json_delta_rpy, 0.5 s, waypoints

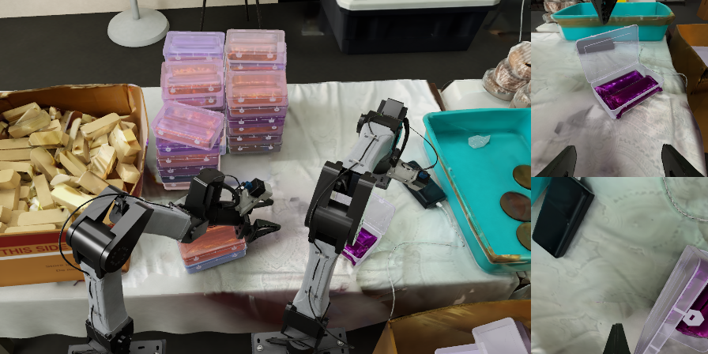R 349 -427 152, 19 -23 -95, -83 48 -28, 0. L 279 -158 130, 13 -93 -34, -99 -14 -1, 71. Camera -433 -86 1138, 63 -5 -77, -7 -100 1

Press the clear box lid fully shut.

{"right": {"position": {"x": -45.7, "y": 51.8, "z": -24.0}, "rotation": {"roll": -7.0, "pitch": -2.7, "yaw": 14.1}}, "left": {"position": {"x": -0.1, "y": 0.0, "z": -0.1}, "grip": 0.76}}
